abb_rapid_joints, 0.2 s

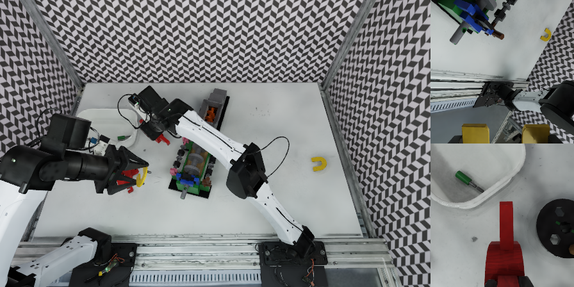R joints 51 141 145 -55 4 -2, 393 170 159, 43 43 -79, 77 -63 8, 14. L joints -20 56 76 -78 36 -63, 151 148 295, 19 -71 -68, 46 -55 70, 57. Camera -119 -39 880, 52 -1 -85, -1 -100 1
T_ROB_R: MoveAbsJ [51.4,141.5,145.1,-55.5,4.3,-2.3], vmax, fine, tool0;
T_ROB_R: g_MoveTo 13.9;
T_ROB_L: MoveAbsJ [-19.9,56.4,76.3,-78.1,36.2,-62.9], vmax, fine, tool0;
T_ROB_L: g_MoveTo 56.9;

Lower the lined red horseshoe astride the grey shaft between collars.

T_ROB_R: MoveAbsJ [51.1,136.9,141.9,-51.0,6.1,-6.7], vmax, fine, tool0;
T_ROB_R: g_MoveTo 0.0;
T_ROB_L: g_MoveTo 16.1;
